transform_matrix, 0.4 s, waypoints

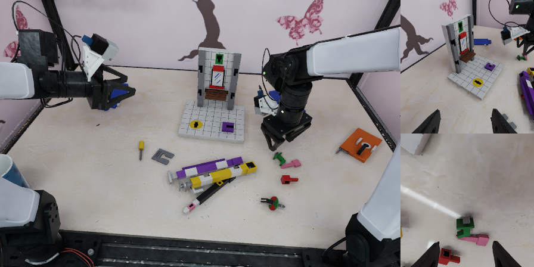R 295 -197 63, 6 -6 -100, 55 -83 8, 59. L 326 203 195, 53 -79 -31, -84 -54 -7, 58. Camera -193 5 543, 72 2 -69, 5 -100 3
right matrix: 0.830 0.554 0.065 0.295 0.557 -0.828 -0.058 -0.197 0.021 0.084 -0.996 0.063; gripper: 0.059
left matrix: 0.109 -0.840 0.531 0.326 -0.294 -0.538 -0.790 0.203 0.950 -0.070 -0.306 0.195; gripper: 0.058

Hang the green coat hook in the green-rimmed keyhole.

right matrix: 0.830 0.555 0.058 0.293 0.558 -0.827 -0.072 -0.199 0.008 0.092 -0.996 0.063
left matrix: 0.161 -0.847 0.507 0.319 -0.267 -0.532 -0.803 0.202 0.950 -0.006 -0.312 0.191; gripper: 0.059
